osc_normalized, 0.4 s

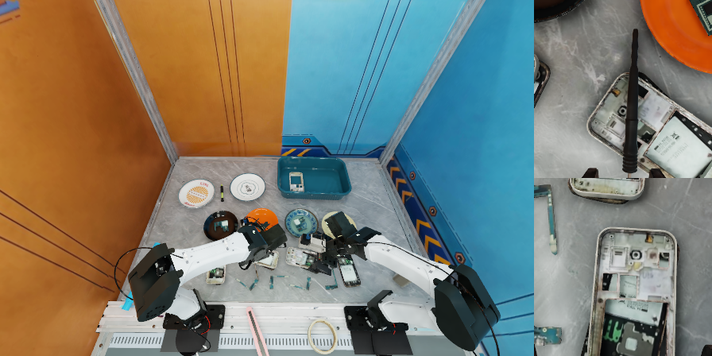R 184 -106 68, 6 54 -84, 98 -18 -4, 91. L 192 122 86, 35 14 -93, 33 -94 -2, 30. Camera -125 64 874, 65 0 -76, 1 -100 0

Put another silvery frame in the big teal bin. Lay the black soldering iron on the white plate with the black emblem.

[0.010, 0.042, -0.137, -0.001, 0.003, -0.004, -0.99, 0.032, 0.011, -0.142, 0.002, 0.010, -0.014, 0.34]
